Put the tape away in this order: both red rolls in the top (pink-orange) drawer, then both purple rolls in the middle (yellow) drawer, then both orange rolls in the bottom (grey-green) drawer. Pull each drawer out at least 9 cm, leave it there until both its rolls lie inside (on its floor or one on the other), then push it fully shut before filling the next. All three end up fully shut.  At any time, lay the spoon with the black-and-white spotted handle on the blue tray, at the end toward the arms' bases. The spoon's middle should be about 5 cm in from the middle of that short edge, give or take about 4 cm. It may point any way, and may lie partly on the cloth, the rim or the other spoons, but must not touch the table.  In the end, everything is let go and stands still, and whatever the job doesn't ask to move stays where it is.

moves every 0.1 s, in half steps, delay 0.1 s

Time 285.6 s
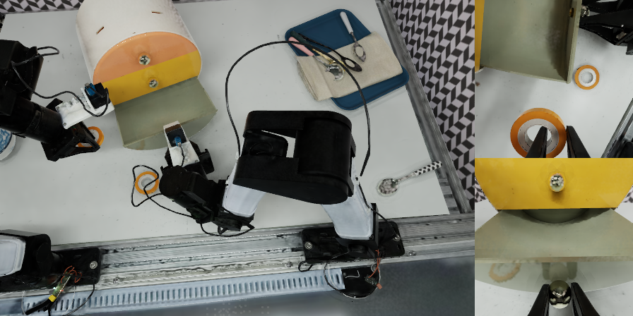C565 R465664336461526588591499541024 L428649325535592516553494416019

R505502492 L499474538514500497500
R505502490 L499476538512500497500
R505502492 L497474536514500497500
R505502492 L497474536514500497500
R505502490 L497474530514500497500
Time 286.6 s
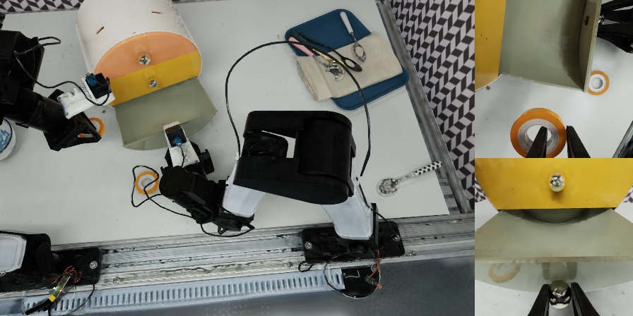C565 R465664336461526588591499541024 L427649331535592517555495416019

R505502492 L501474516512502497500
R505502492 L501474516512502497500
R503502494 L501474516512502497500
R502502498 L501474516512502497500
L501476514510502497500
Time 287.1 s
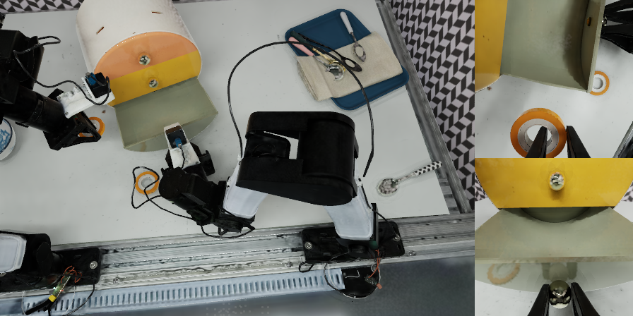C565 R465664335461527588591499541024 L427648331535592518554495416019

L501480510508502497500
L500486504506500499500
L500490500
L500492500
L500492500
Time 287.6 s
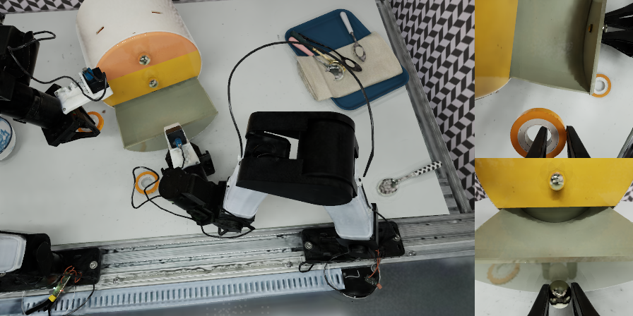C565 R465664335461527588591499541024 L427647333536591520554497416019

L500494500
L500494500
L500494500
L500494500
L500494500
L500494500
L500494500
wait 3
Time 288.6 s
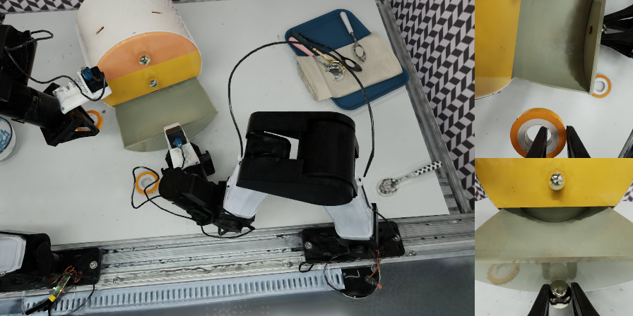C565 R465664335461527588591499541024 L427646333536591522554498416019

hold
R502502500500500500527 L513504507505502507500
R502502498500500498527 L527506512509504515500
R496494500502500504515 L548512522514508527500
R486480503503500512500 L561518532517510540500
R482476502503500514500 L560530546514506543500
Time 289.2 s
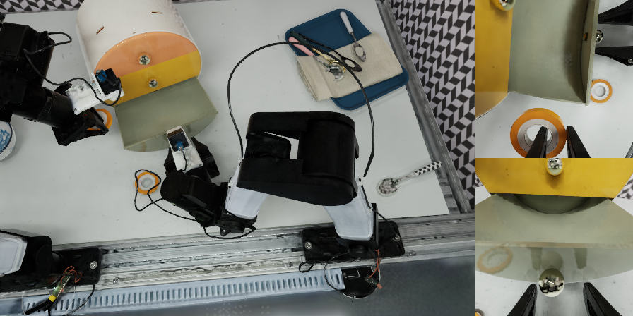C565 R467667334463531588591493541050 L434646333532592524548506413019

R484476503503500514500 L553540557512502545500
R482476502503500514500 L530534551511496537500
R482474502505500516500 L518542546508494527500
R482474502505500516500 L510544541509492517500
R482472502505500516500 L507540535505494512500
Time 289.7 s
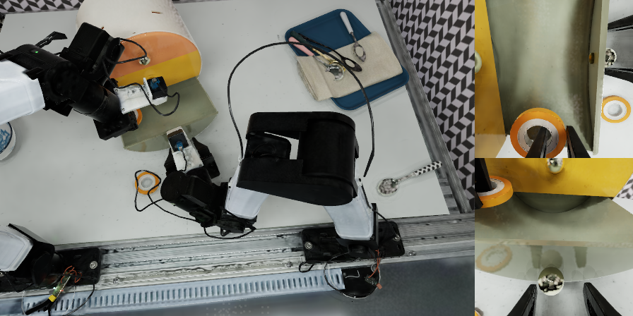C565 R468668334463531588591492541050 L444652340515595526540518410019

R482472504505500516500 L509540529505496509500
R482472504505500516500 L510538525503496506500
R482472504505500516500 L510540523503498506500
R482472504505500516500 L509540517501498506500
R482472504505500516500 L505538512501498506500
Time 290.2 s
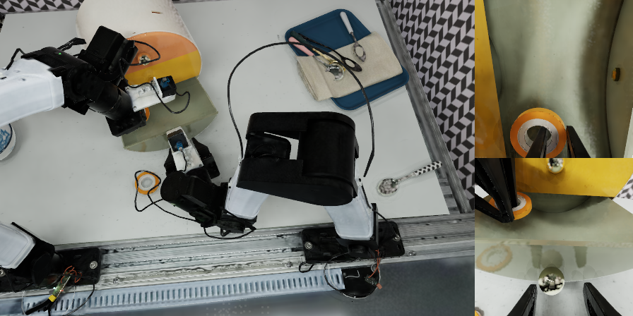C565 R468668334463531588591493541050 L446658345513595528541521411019

R482474504503500516500 L503534508499498506500
R484478503503500514500 L504536504499498508500
R488482503503500510500 L502540502497498508500
R488484503501500508500 L502540502497498508500
R490486503501500508500 L500536500497498508500
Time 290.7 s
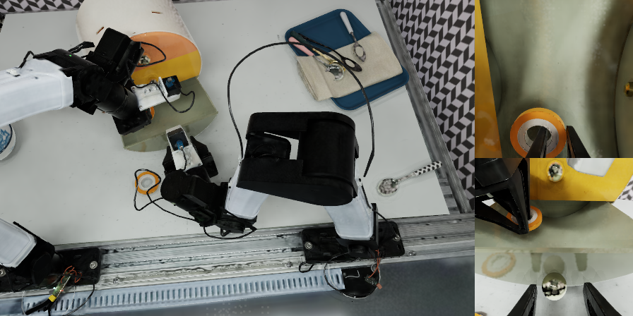C565 R467666334462529588591496541050 L448661348513595529541522411019

R490488503501500506500 L496532498497498508500
R490488503501500506500 L495526493497498508500
R490488503501500506500 L495526493497498508500
R490488503501500506500 L493526491497498508500
R490488503501500506500 L493526491495498508500
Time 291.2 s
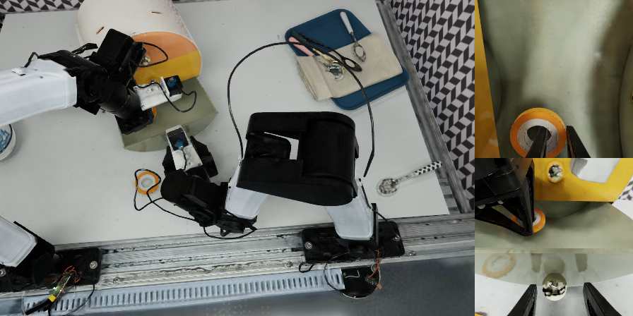C565 R467666334462529588591496541050 L448662349514594530541522412019

R490488501501500506500 L493526489495498508500
R492492501 L493526489495498508500
R496496502 L493526489495498508500
L493526489495498508500
L493526489495498508500
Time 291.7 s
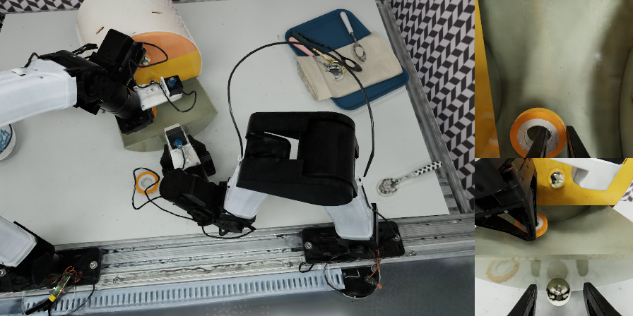C565 R465665334461527588591498541050 L448662349514594530542522412019

L493526489495498508500
L495522491495500508500
L497514494497500506500
L498506498
hold
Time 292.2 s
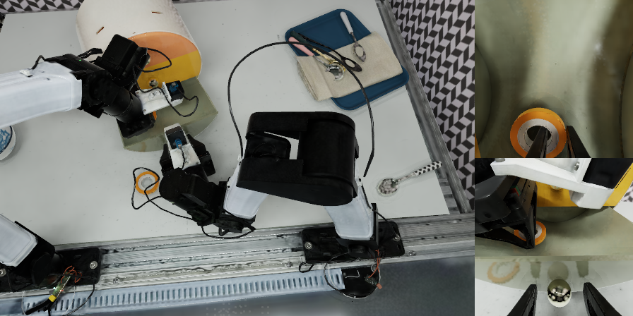C565 R465664335461527588591499541050 L448665348511595528541521411019

hold
R505484492494500497512 L498502500500500502514
R507466487490500495512 L498502498500500502513
R522438484485500493507 L498502498500500502507
R532416483480500496500
